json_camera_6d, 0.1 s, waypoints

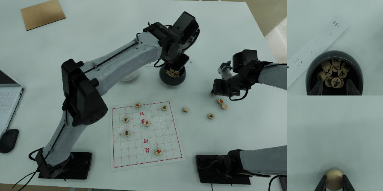R 356 -17 592, 2 22 97, 99 13 -5, 25. L 151 -148 540, 42 1 91, 67 68 -31, 36. Camera 561, -1 -40 -92
{"right": {"position": [0.356, -0.017, 0.592], "rotation": [0.140, -0.966, 0.217, 0.990, 0.132, -0.052], "gripper": 0.025}, "left": {"position": [0.151, -0.148, 0.540], "rotation": [0.616, -0.738, -0.277, 0.669, 0.675, -0.311], "gripper": 0.036}}

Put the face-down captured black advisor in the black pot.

{"right": {"position": [0.329, -0.026, 0.551], "rotation": [0.104, -0.966, 0.236, 0.973, 0.148, 0.177], "gripper": 0.014}, "left": {"position": [0.110, -0.126, 0.497], "rotation": [0.498, -0.835, -0.232, 0.733, 0.549, -0.401], "gripper": 0.037}}
